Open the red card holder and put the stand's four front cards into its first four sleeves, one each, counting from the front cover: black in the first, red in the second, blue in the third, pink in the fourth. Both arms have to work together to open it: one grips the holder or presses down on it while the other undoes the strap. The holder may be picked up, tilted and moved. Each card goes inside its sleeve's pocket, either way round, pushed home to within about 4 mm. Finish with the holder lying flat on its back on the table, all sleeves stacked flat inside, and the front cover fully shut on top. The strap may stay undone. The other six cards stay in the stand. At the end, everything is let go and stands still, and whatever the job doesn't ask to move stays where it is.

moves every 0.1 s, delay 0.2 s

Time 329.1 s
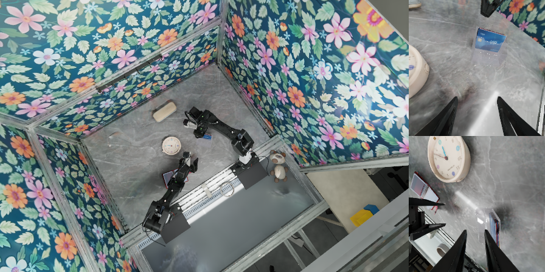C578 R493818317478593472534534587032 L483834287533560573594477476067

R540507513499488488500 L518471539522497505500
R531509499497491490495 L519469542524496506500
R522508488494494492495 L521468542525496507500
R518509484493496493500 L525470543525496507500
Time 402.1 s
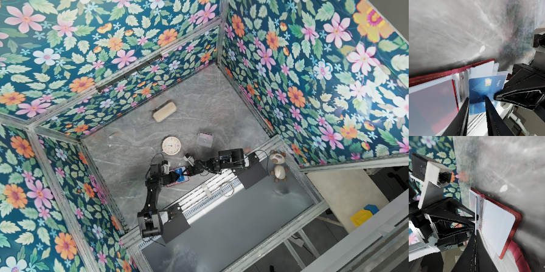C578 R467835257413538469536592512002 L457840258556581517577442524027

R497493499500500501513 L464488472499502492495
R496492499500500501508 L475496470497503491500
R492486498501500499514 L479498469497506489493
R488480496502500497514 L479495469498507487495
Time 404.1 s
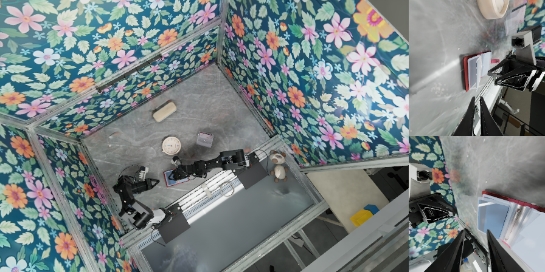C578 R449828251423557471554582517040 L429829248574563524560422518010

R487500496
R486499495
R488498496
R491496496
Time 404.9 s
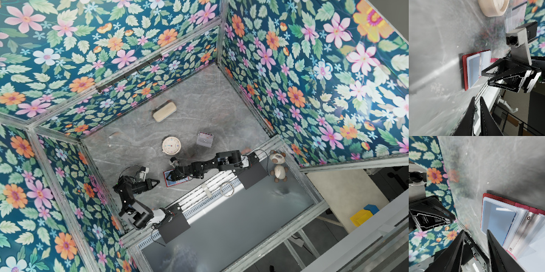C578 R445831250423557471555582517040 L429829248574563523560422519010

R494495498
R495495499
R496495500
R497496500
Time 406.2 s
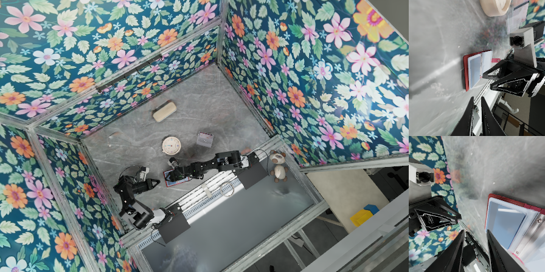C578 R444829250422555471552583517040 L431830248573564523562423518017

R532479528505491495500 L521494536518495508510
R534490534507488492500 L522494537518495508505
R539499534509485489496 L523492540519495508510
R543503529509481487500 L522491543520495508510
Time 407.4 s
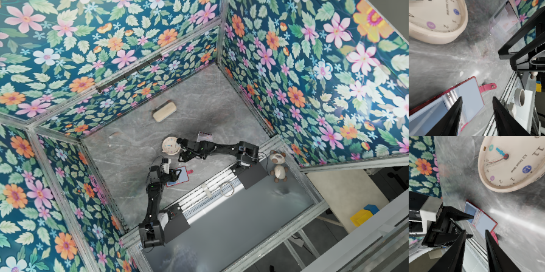C578 R466818280440573467556568547033 L460832267555570545581442491055

R544499519504479489500 L519481550526493511510
R542499518503480489500 L519482548525493510506
R544503519503480488500 L520481548525493510500
R546506518502479487500 L521478549526493509500
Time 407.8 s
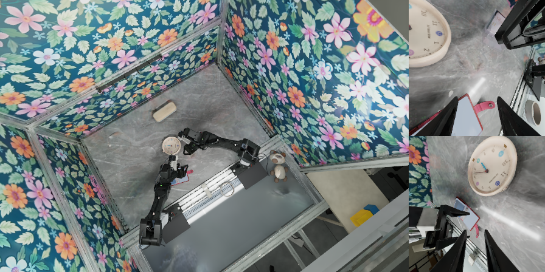C578 R474816291449579467553559561032 L469832275547569555587454483067

R544505517501480487500 L521475549526494508500
R544505518502480487500 L523470552528494508500
R546505519502480486500 L525463556531494508500
R545505518502482486500 L526460555531495507500
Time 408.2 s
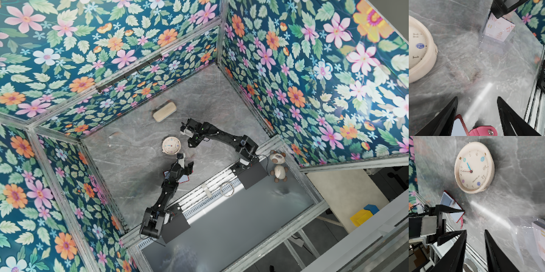C578 R482816302460585467547550572032 L476836281539568562592467479067

R546506520502482486500 L527460553531495507500
R547507520502482486500 L527461553531495507500
R545507518502482486500 L527461550530496507500
R545508519502482486500 L528461549529496507500
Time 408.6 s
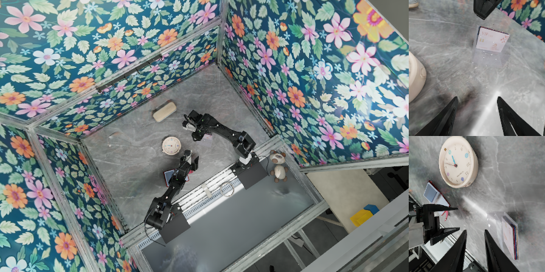C578 R490817313471591470539540583032 L485836291532561573595480475067

R544508518501483486500 L528460547529496507500
R543507517500484486500 L528460545528496506500
R536505508498487488500 L520463536524497503500
R528506496496491490495 L513469534520496501500
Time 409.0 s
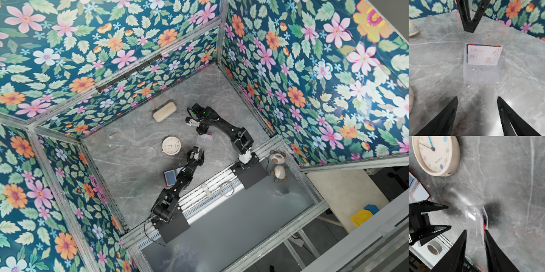C578 R498819324483595475530529591032 L494835300526552581596494473067

R521506487494494492495 L509474532517497498500
R518507485492497493500 L510477532515497497500
R517508484492498494500 L509478529513498496500
R517508483491499494500 L509476526513498496500
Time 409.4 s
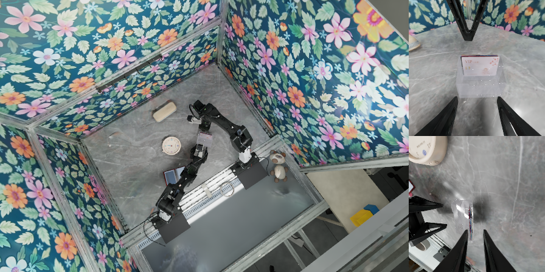C578 R502821329488597479525523594028 L498836306524547585596501473067

R516511482491499494500 L508473523513498496500
R516512482491499494500 L508473521512498496500
R515514483491499494500 L508474519512498496500
R515512483492499494500 L507473518512498496500
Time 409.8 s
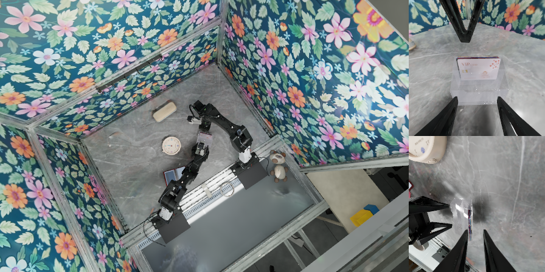C578 R502822329489597479524523594028 L499837309523546586596502473067

R514510484492500494500 L507476518511498496500
R515507483492500494500 L508476519511498496500
R516506484491500494500 L507475519511498496500
R516506483491500494500 L506475517511498496500
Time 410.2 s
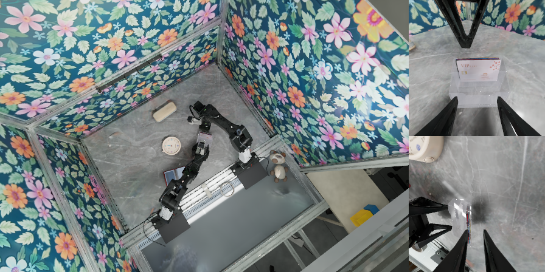C578 R502824329489597479523523594028 L500838310523546586596502473067

R516506483491500494500 L505474515511498496500
R514505483491500494500 L505474515511498496500
R511502486493500495500 L505474515511498496500
R507500490495500497500 L505474515511498496500
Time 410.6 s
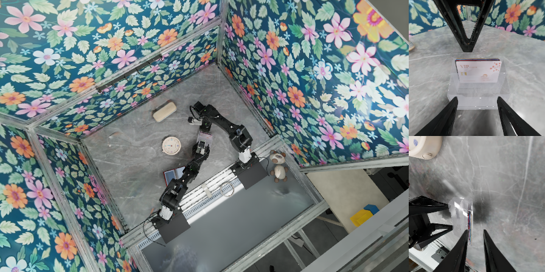C578 R504825327491597477524525594028 L500838311523545586596502473067

R504499493497500499500 L504476513510499496500
R502499496 L503480509508499497500
R500499498 L502487505506500498500
R499498500 L501492503504500499500
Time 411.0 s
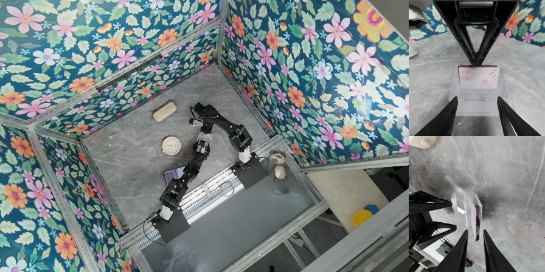C578 R506825325495596472525528593028 L501834313523540589597502474067

R499498501 L501496501
R499498501
R499498501 L500502500
R499498501 L500503499
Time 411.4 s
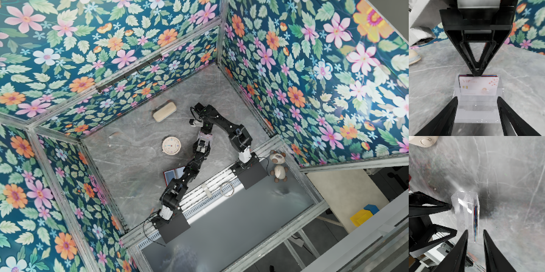C578 R506825324495596471525529592028 L501831315523535591597502475067

R499498501 L500503499
R499498501
R499498501
R499498501
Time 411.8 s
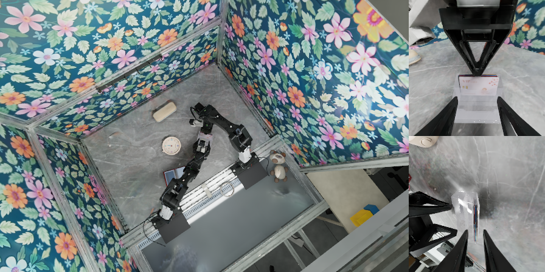C578 R506825324495596471525529592028 L501831315523535591597502475067

R499502501
R499505501
R499511499
R497515498
R496518497 L501501499
R494518497 L501502499
R494513499 L501502499
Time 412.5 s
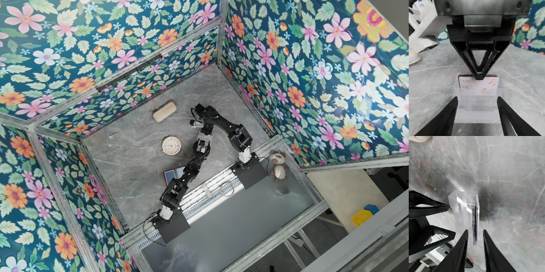C578 R507828324495595471525530592028 L501831315523535591597502475067

R493512499 L501502499
R492512499 L502502499
R493511498 L502502499
R494511497 L502502499
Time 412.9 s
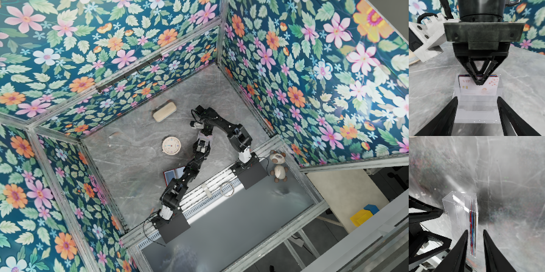C578 R507832323495596471525529592028 L501831315523535591597502475067

R494511498 L501502499
R495513497
R495511497
R496509499 L501501500
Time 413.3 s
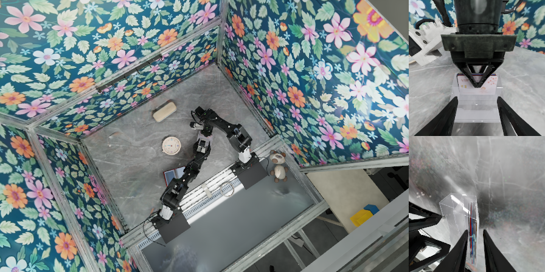C578 R506834322494596472525529593028 L502832314523536590597502474067

R496507501
R497507502
R498507503
R498507502 L499498501
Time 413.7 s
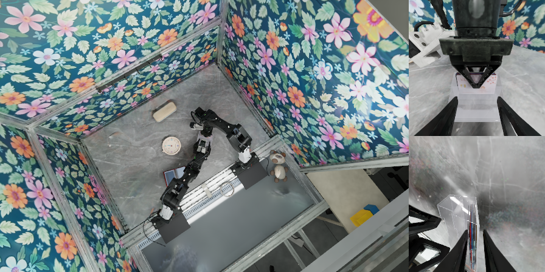C578 R506835322494596473524528593028 L502833314524536590597502474067

R498507502
R497507501
R497507501
R497507501
R497507501
R498506501
R498503501
R498500501
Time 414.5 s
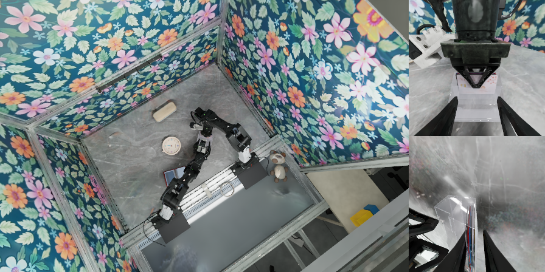C578 R506837322494596472525529593028 L502833314523536590597502474067

R499499501
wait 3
L500503501
L501506501
L501508501
L500509501
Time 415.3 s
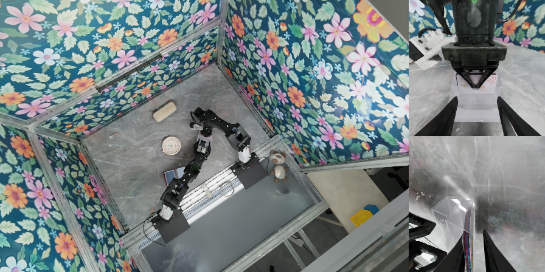C578 R506837322494596472525529593028 L502833314523536590597502474067

R501499505 L500507501
R502499509 L500506501
R502499508 L500506500
R504498505 L500506500
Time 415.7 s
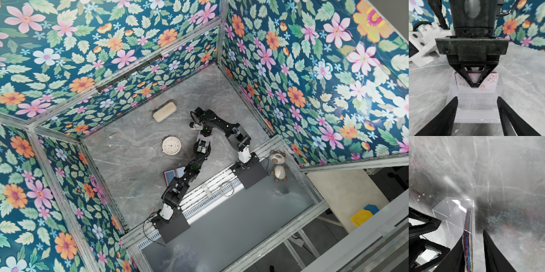C578 R505837323493596472525528593028 L502834314523536590597502474067

R505495503 L499506499
R505492503 L499506499
R506490504 L499506499
R506489503 L499506499
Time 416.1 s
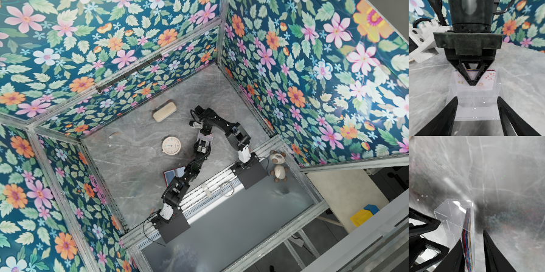C578 R505836325493596472525529592028 L502834315523535591597502475067

R507489502 L499506499
R507489502 L500506498
R507488502 L500506498
R507487503 L499506498
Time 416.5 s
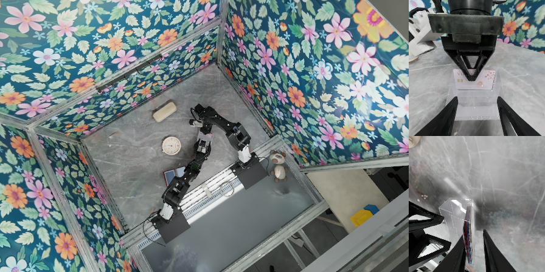C578 R505833326492596472526529592028 L503834315523534591597502475067

R507488502 L499506498
R507490501 L499506498
R506493499499498498495 L500506498
R506495497500498498495 L499506498
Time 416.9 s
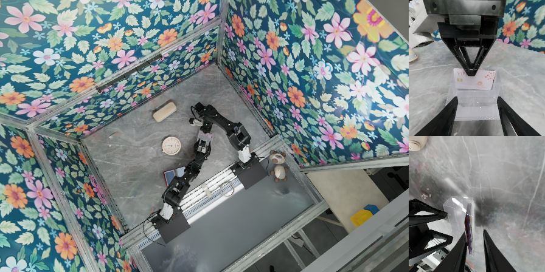C578 R505830327492596472526529592028 L503834315523534591597501475067

R504496495500498499492 L499506498
R503497493501498499492 L499506498
R503497494501498499492 L499506498
R504498495499499499492 L500506498
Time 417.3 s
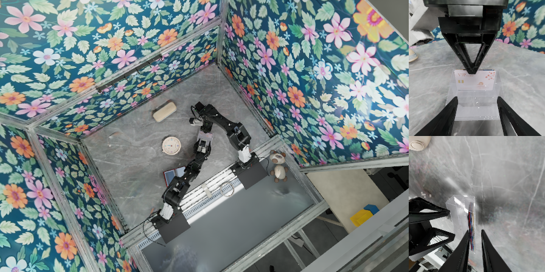C578 R505829327493595470526530592019 L503834315523534591597501475067

R504497494496499500494 L500506498
R505498495497499500495 L499505498
R504498494497499500495 L499505498
R504498494497499500495 L499505498
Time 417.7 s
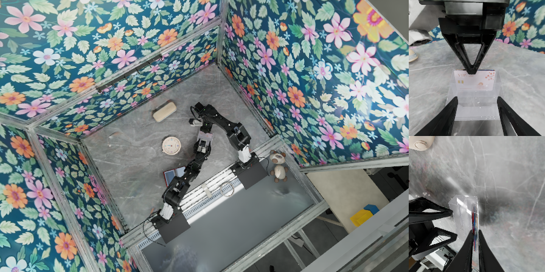C578 R505829326493595469525531592010 L503834315523534591597501475067

R504498494497499500495 L500505498
R504498494497499500506 L499505498
R504498494497499500500 L499505498
R504498494 L499505498
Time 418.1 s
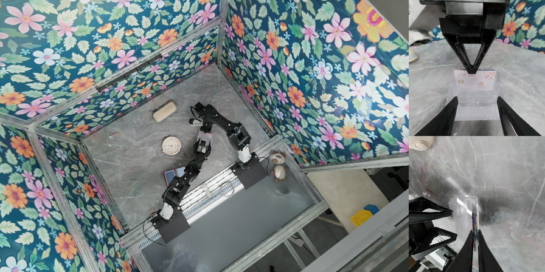C578 R505829326493595469525531592009 L503834315523534591597501475067

R504498494 L500505498
R503498495 L499505498
R503498495 L499505498
R503498495 L499505498
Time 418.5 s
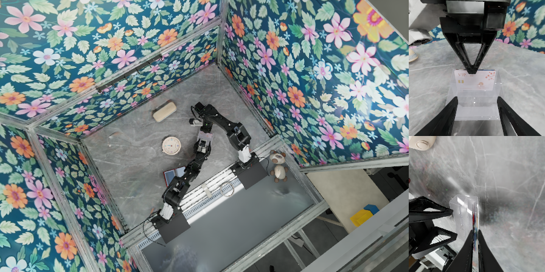C578 R505829326492595469524532592009 L503834315523534591597502475067

R503499495 L499505498
R503499495 L499505498
R503499496 L499505498
R503499496 L499504498
R503499496 L499504498
R503499496 L499504498
R502499496 L499504498
R502499497 L499504499
R502499498 L499504499
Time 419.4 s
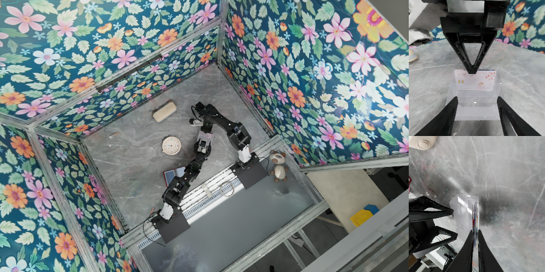C578 R505829326492594468524533591009 L503834315524534591597502474067

R502499498 L499504499
R502499498 L499503499
R501499499 L499503499
R501499499 L500503499
L499503499
L499503499
L499503499
L499503499
L499503499
L499503499
R500499500500500500517 L499504500
R500499500500500500517 L499504500
R500503504505500500511 L499504500
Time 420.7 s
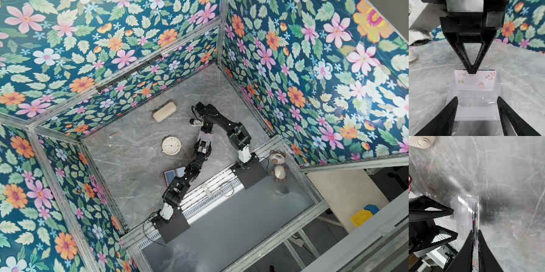C578 R506828325493594466525534591012 L503834314524534591596502474067

R497509513511501502500 L499505500
R495514513511501502500 L499505500
R491518514510501502500 L499505500
R488522514508502503500 L499505500
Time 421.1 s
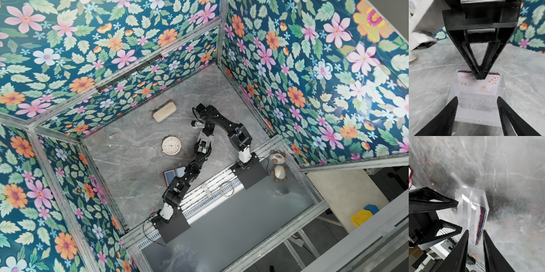C578 R509828321496593464525536590026 L503834314524534591596502474067

R487524514508502503500 L499505500
R485525514508502504500 L499505500
R484525515508502504500 L499505500
R484521518508502505500 L499505500
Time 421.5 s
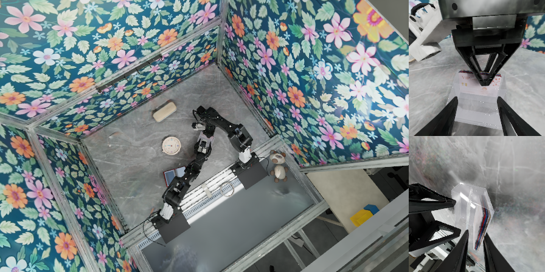C578 R511831320499594465524534591026 L503834314524534591596502474067

R485518520507503505500 L499505500
R485517522507503505500 L499505500
R485518523507503505500 L499505500
R486518524507503505500 L500505500
R486517525507503505500 L499505500
R486516525507502505500 L499505500
R486515526507502505500 L500505500
R486511527507502505500 L500505500
R487508529508502504500 L499505500
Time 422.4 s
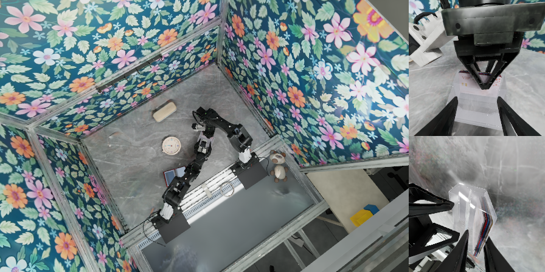C578 R511832319499594465524534591026 L503834314524533591596502474067

R487504530508502504500 L499505500
R487502530507502504500 L500505500
R489501529507502504500 L500505500
R491501529506502503500 L499505500
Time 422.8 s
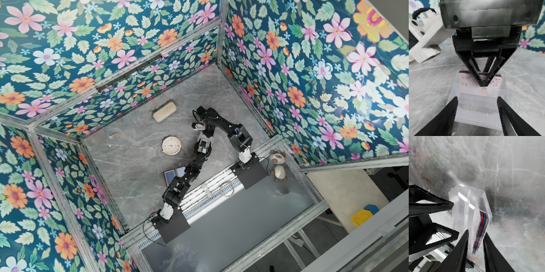C578 R510831320498594466524533591026 L503834314524533591596502474067

R492501528506502503500 L499505500
R491501528506502503500 L500505500
R491504526506502503500 L499505500
R490506525506502502500 L500505500
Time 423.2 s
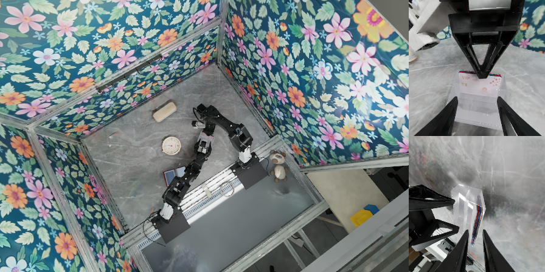C578 R510828323497594467524533591026 L503834314524533591596502474067

R490507525506502502500 L500505500
R489508524507502503495 L500505500
R489510522507502503495 L500505500
R489511520507502503492 L500505500
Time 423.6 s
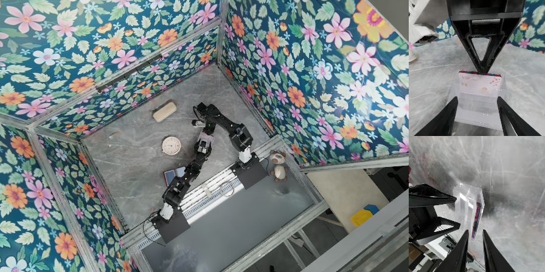C578 R511826323497594466524534591025 L503834314524533591596502474067

R488511517507502503492 L499505500
R488511516504502504492 L500505500
R488511515501502504493 L500505500
R488511515501502504495 L500505500
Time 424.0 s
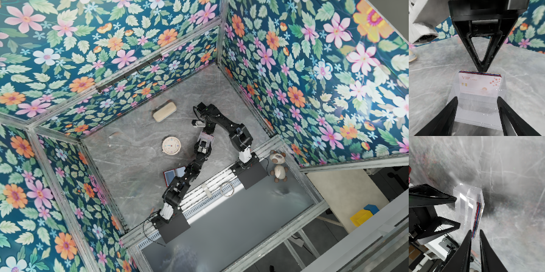C578 R510826323497594466524534591014 L503834314524533591596502474067

R488511516502502504495 L500505500
R487512519504502504495 L499505500
R487511520505502504500 L500505500
R487512521505502504500 L500505500
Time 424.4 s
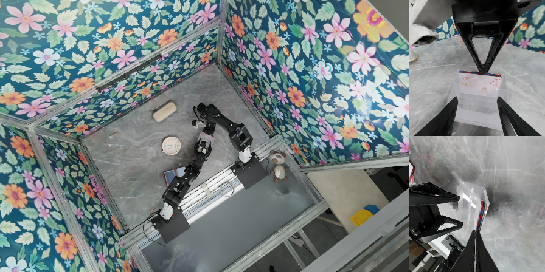C578 R511825322497593463524537590002 L503834314524533591596502474067

R487512521505502504500 L499505500
R487511520506502504500 L500505500
R489507517506501505500 L499505500
R490503514506501504500 L499505500
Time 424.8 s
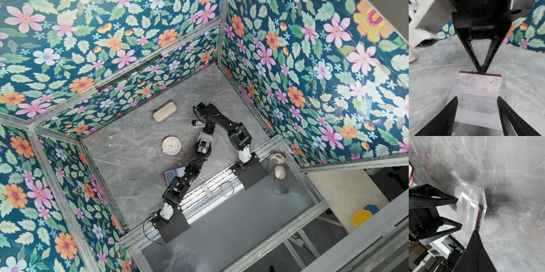C578 R510827323497592462524537589000 L503834314524533591596502474067

R493503510504501503500 L499505500
R496502506503501502500 L500505500
R499501503 L499505500
L499505500
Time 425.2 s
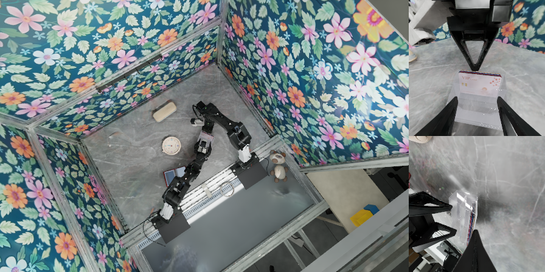C578 R508828326493594466523534591000 L503834314524533591596502474067

R502500498 L500505500
R502500498 L499505500
R502500498 L499505500
R502500498 L499505500
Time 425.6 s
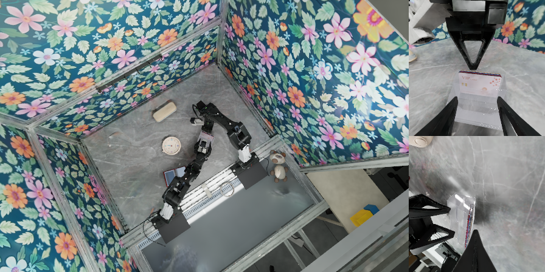C578 R507829327492594468524533591000 L503834314524533591596502474067

R502500498 L500505500
R502500498 L499505500
R502500498 L499505500
R502500498 L500505500
R503495499 L499502500
R503489500 L499499500
R503483502 L499496500
R502479504 L499493500
R501481502502503500513 L499489500
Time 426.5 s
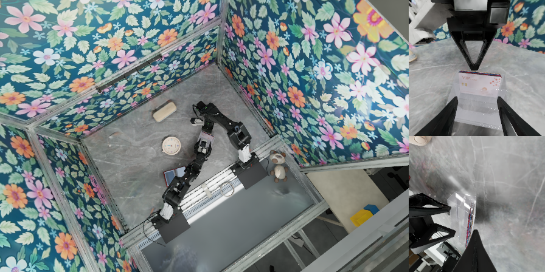C578 R508828326493594466525534591000 L503834314524533591596502474067

R503487498503506500513 L499485500
R503490496503507500510 L499485500
R503491495505509500514 L500485500500502499500
R501493496507510500514 L501485501501504499500
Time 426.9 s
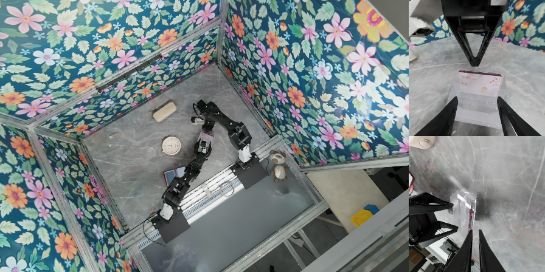C578 R508825326493594466528534590012 L503834314524536590596502474067

R501495498506509500507 L501485502502505499500
R498498500506506501500 L501485501502507499500
R495501502505503501500 L502485501502509499500
R495501503505501501500 L502485501503507498500
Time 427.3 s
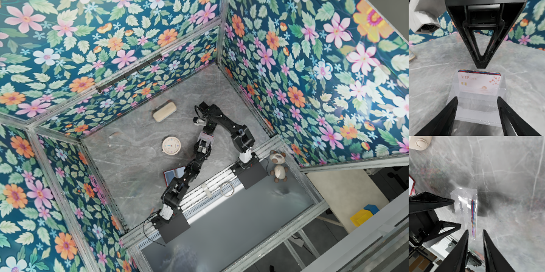C578 R510824324491595468537532587026 L503834314526537589596502472067

R495499504504500502500 L503485501503508498500
R496497504504499502500 L503486500503509499500
R497497503504499501500 L503487500503508499500
R497497503504499501500 L503487500503506499500
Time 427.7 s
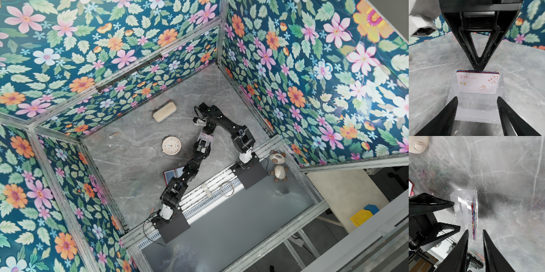C578 R509825324491595470539531586026 L503834314531538587594502466067

R498497503504499501500 L503487500503503498500
R498497502503499501500 L503487500503502498500
R499497502 L503486500503502498500
R499497501 L503486500503502498500
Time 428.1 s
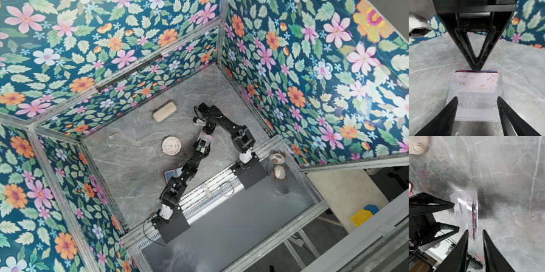C578 R509825324491595471539530587026 L503834314534538586593502462067

L502487500503502498500
L503487500503502499500
L503488501503501499500
L502488502503500499500
